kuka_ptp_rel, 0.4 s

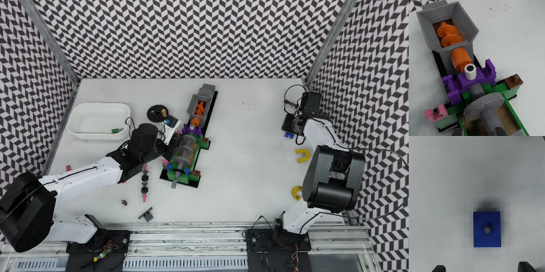R joints -14 95 64 -26 2 5, 402 -407 96, 50 -16 -85, -33 -94 -1, 52. L joints -39 80 41 9 0 1, 322 44 146, 66 -56 -49, -64 -76 0, 22. Camera -119 -39 880, 52 -1 -85, -1 -100 1

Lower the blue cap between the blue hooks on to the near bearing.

R: PTP_REL {A1 -0.42, A2 3.62, A3 -2.24, A4 4.71, A5 -0.40, A6 -0.14}
R: GRIP(52.4)
L: GRIP(21.7)
